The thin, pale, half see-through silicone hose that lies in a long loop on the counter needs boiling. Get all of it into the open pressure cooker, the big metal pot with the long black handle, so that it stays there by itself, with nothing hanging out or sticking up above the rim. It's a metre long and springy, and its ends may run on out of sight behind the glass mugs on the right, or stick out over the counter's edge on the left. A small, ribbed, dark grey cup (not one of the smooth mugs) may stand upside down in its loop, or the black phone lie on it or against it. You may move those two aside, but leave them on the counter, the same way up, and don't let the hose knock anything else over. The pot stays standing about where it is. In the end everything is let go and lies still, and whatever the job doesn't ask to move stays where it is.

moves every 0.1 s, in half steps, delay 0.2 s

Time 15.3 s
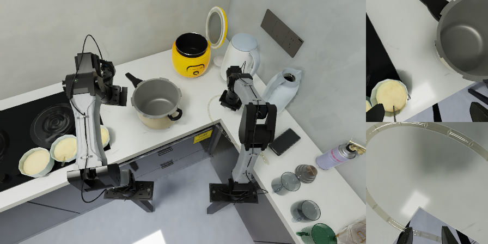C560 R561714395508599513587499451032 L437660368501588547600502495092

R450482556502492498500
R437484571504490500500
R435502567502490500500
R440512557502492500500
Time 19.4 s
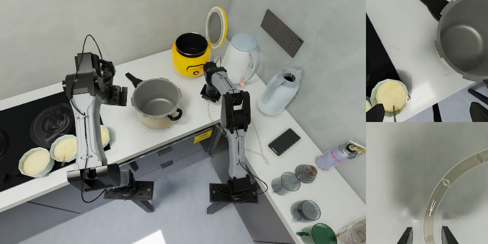C560 R542730416507599513590499456032 L437660368501588547600502495092

R500518490
R501522488
R500524490
R501524488
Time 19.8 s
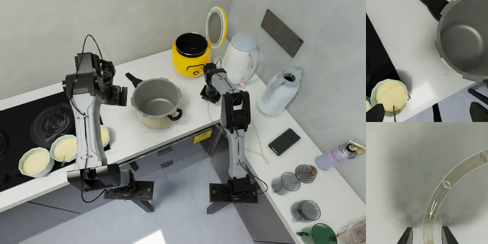C560 R543732416508599514589500454032 L437660368501588547600502495092

R501528486
R501532486
R501532486
R500500500500500500500
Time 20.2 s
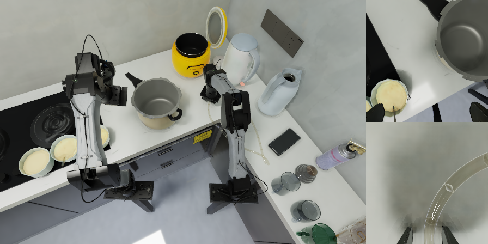C560 R542733416507599515589500454032 L437660368501588547600502495092

R500500500
hold
hold
R500500500500500500477
R500500500500500500477
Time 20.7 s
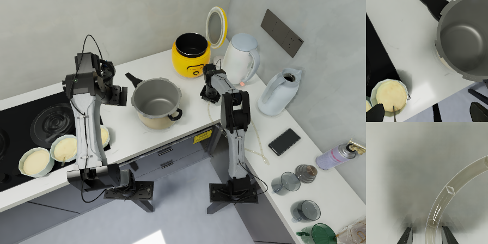C560 R542733417508598516589500455032 L437660368501588547600502495092

R500500498500500500489
hold
hold
hold
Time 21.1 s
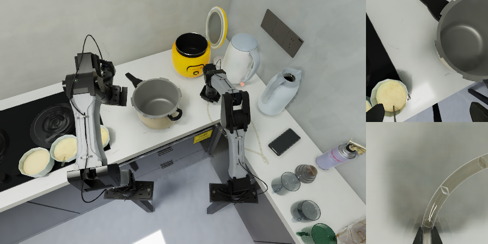C560 R543733417508598516589500454009 L437660368501588547600502495092

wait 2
R500474492500500502492
R499450486500500504492
R501410482508502510495
R503370484521502517495
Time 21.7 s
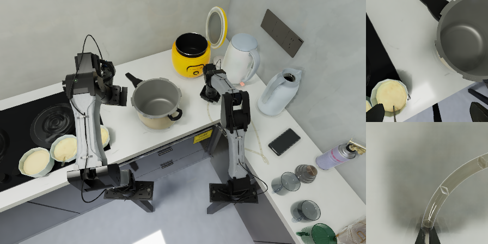C560 R543733416508599515589500454006 L437660368501588547600502495092

R507338484531502523495 L492500496
R509330482535500526495 L486498493
R517340481535500528495 L469496483
R521354477533500529495 L457496474
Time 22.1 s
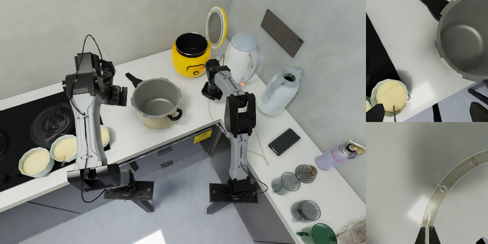C560 R542721413504598519589505455006 L437660368501588547600502495092

R519360473535498528495 L446492466
R517360471537496530495 L444486464504508498500
R517356469539494530495 L444482462506512500500
R517356467541494532495 L446476466508514500500
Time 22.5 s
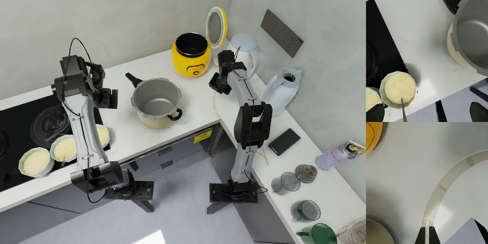C560 R546696410493592539585526455006 L427661363498590544600502501092

R514358465541494532495 L451474474510516500500
R512360461541492532495 L455478482510516500500
R510360461541492532495 L467482489510516500500
R510360459544492534495 L480484495508514500500
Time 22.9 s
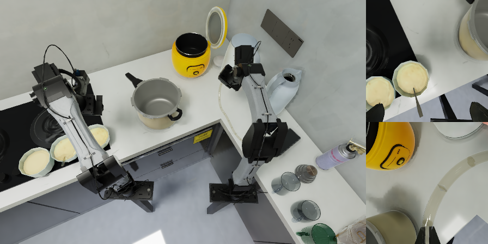C560 R550677407482581555581544461006 L417659356498590544600501502092

R508360460544492534495 L494482500510512502500
R508362456542492534495 L500484506508510500500
R504362458542492534495 L504486506508508500500
R502360460540494534495 L504486506508506500500
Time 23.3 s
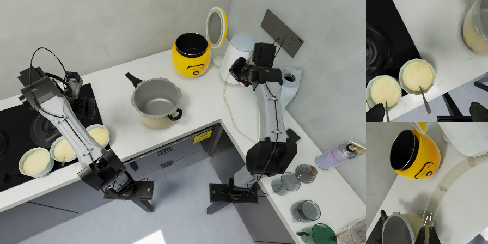C560 R554654403471561574572565475006 L412659354500590544600501498092

R500356462537494532495 L502488506508504498500
R500350462537494530495 L502488504506502498500
R498334466541494528495 L502488504506502500500
R496328462541494526495 L502492504
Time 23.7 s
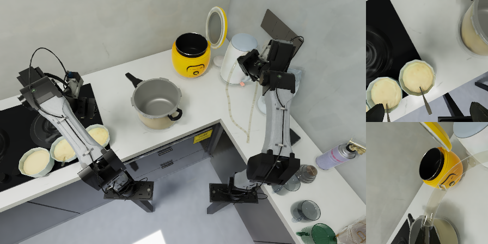C560 R556638401464544583562577486006 L412659354501589545600501496092

R494328460539494524495
R494334464535496522495
R493342470533496521495
R493354478531496521495
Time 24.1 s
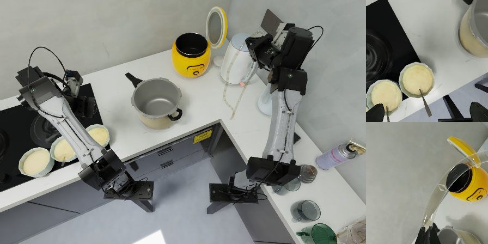C560 R557612399460519590551586504006 L412657355501588547600501495092

R475368479527494521495
R457376476527492521495
R427392471525490517495
R406408468521490515495
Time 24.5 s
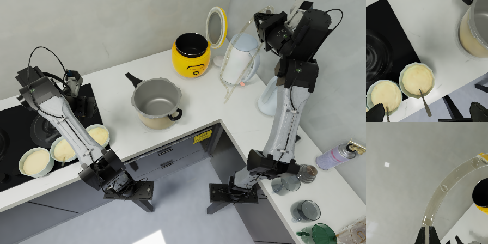C560 R555590397459501591542589518006 L412657355501588547600501495092

R395432471517490511495
R397450473514494509495
R397466477510496506495
R399468479512498505495
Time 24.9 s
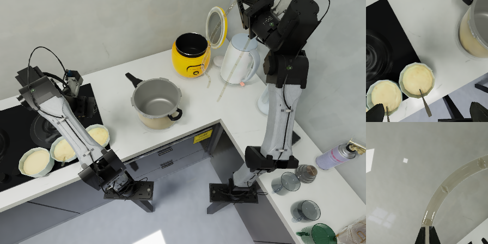C560 R539577394451489586534589530006 L412657355501588547600501495092

R401468478514498503495
R401470478514498503495
R401470478516498503495
R401472478516500501495
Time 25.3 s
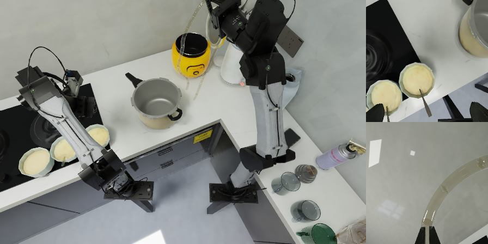C560 R517575391444486581528590535006 L412657355501588547600501495092

R409476480516500501495
R417476480516500501495
R429478481516500501495
R435476481516500501495
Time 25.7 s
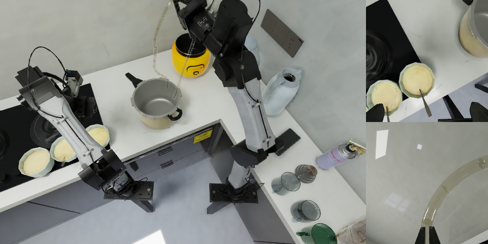C560 R493574388438481576523588541006 L412657355501588547600501495092

R445476482516500503495
R451476482516500505495
R463478484514500505495
R469478483514500503495
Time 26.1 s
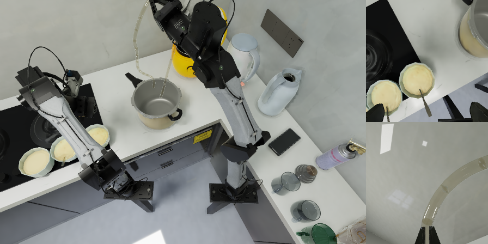C560 R479574386436477573521587545006 L412657355501588547600501495092

R481478485514500503495
R487476485512500503495
R497480488510502502495
R502486490508502500495
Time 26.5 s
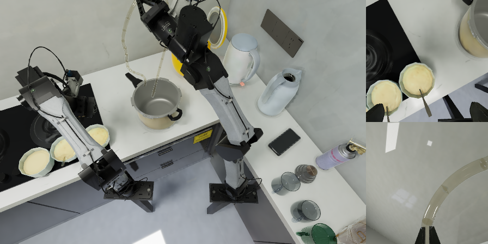C560 R472573385435473571518585549006 L412657355501588547600501495092

R506486492508502500495
R506484490508502500495
R506488490508500500495
R506488490506500500495
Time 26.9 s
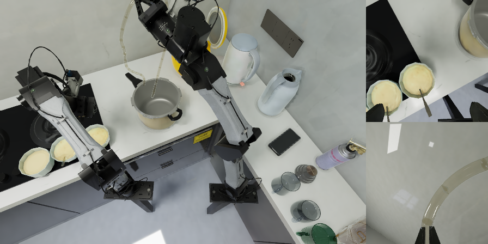C560 R472573385436472571517585550006 L412657355501588547600501495092

R506492492
R509486488
R509484486
R511484487
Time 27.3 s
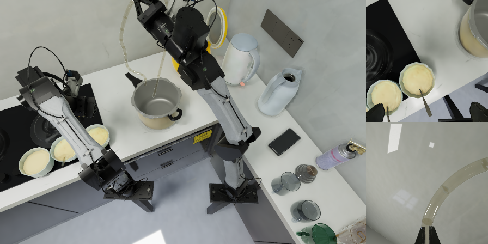C560 R471573385436471571518584551006 L412657355501588547600501495092

R511484487
R512484489
R512484489
R508488494
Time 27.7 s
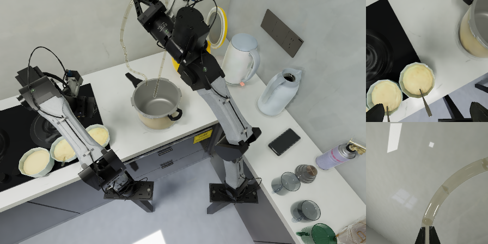C560 R471573385436471571519584551006 L412657355501588547600501495092

R504494498
hold
R496506504
R496506504
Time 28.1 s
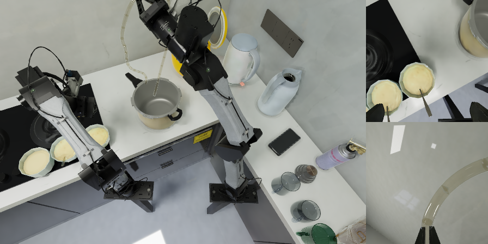C560 R473571383436469571517584552006 L412657355501588547600501495092

R496506504
R496506504
R496506504
R496506504
R496506504
R498506504
R496506504
R507510516
R517510529500500498495
R502536534498500490495
R488558535497500484495
R471582529495498478495
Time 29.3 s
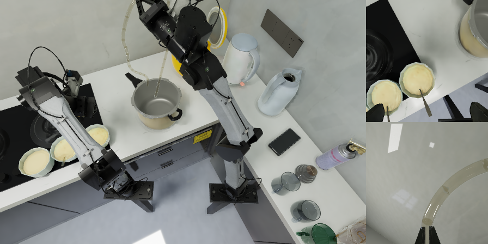C560 R473573386436471571519584551006 L412657355501588547600501495092

R469588527495498476495
R477586521495498476495
R485580515497498478495
R490576508499498482495
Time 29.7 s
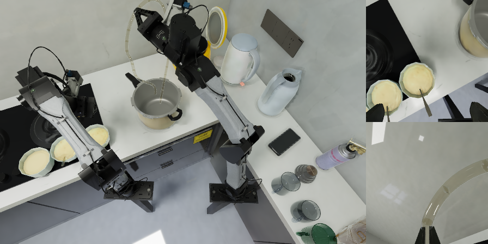C560 R468588392433484573529584545006 L412657355501588547600501495092

R494578504499498484495
R500582504499500486495
R504586504500500490495
R530576493488508509495
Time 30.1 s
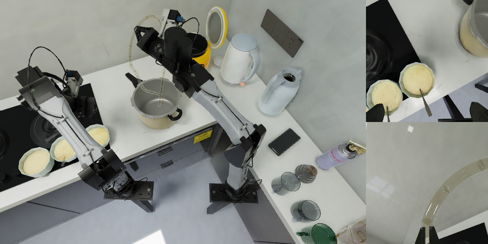C560 R465604394432494573537583542006 L412657355501588547600501495092

R553564484477518523495
R577542475466528542495
R591522470462534554495
R593518468461536562495
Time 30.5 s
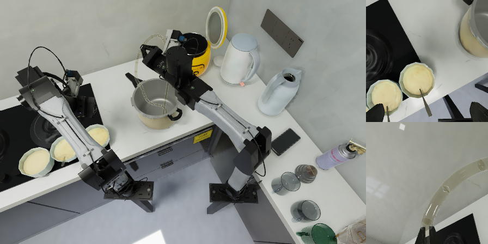C560 R467619393434498575539585536006 L412657355501588547600501495092

R595522472459538566495
R595534478461536566495
R595542482463534566495
R588558494470520545495
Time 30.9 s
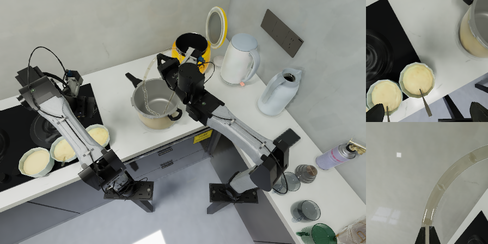C560 R482622386448497585520597515006 L412657355501588547600501495092

R578568502477508529495
R565578517480484501495
R549584524481460481495
R525584521480440467495
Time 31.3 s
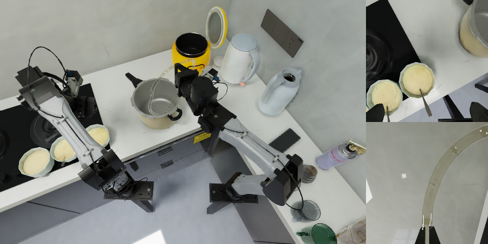C560 R497628383460498592496600500006 L412657355501588547600501495092

R502584510480428459495
R484574499480420455495
R476556495484418457495
R466540492494420454495
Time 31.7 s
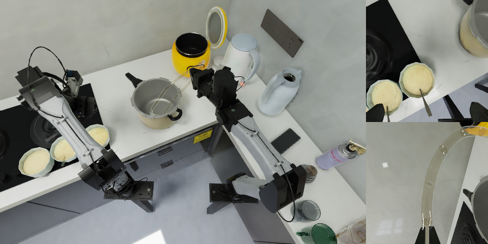C560 R510641388446518582512598487006 L412657355501588547600501495092

R461532488502422452495
R458522492514424449495
R460516498524428451495
R460514506534430454495
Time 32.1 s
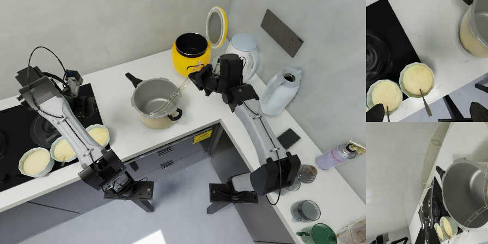C560 R508648387429542556541590485006 L412657355501588547600501495092

R460514510538432458495
R456514512542432462495
R448518510547430466495
R437522513553432474495
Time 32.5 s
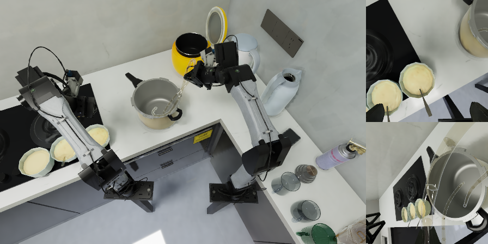C560 R504649387426555537563577510006 L412657355501588547600501495092

R431528515557436479495
R419534520557446485495
R407536526559454487495
R403550526553462488495
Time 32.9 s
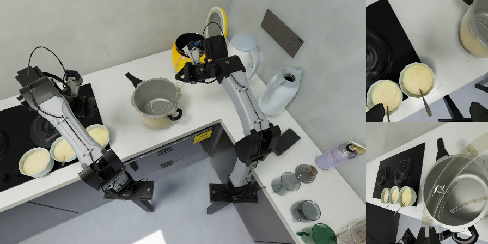C560 R496651387423558528564563543006 L412657355501588547600501495092

R405570530545472484495
R408582538539480480495
R410586540539486480495
R410586542539488478495
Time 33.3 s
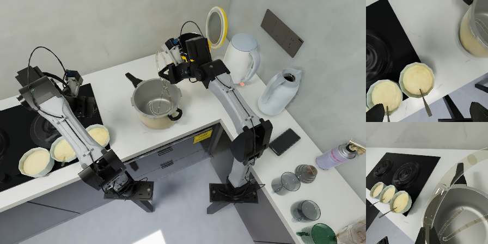C560 R478649390416547529549539578006 L412657355501588547600501495092

R412586542539492478495
R410588546539494478495
R410582546539496478495
R412578546539498478495
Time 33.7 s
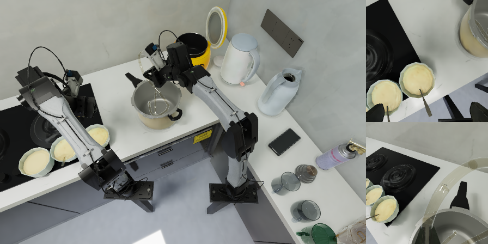C560 R462655394416543533543517589006 L412657355501588547600501495092

R412560548545498482495
R446564542531512483495
R480576535515524481495
R523578527487538483495
